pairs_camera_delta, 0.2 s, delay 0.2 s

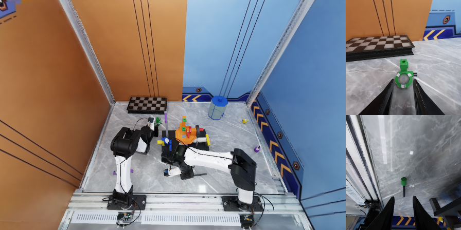R 83 321 797, 22 60 77, -14 -76 63, 36. L -132 72 1056, 23 -55 80, 97 17 -16, 38. Camera 897, -1 -64 -77

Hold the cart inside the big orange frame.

R: position x=+0 y=+0 z=+0 grip=+1 | L: position x=+2 y=-5 z=+7 rotation rx=-0.2 ry=+0.2 rz=-0.2 grip=+8
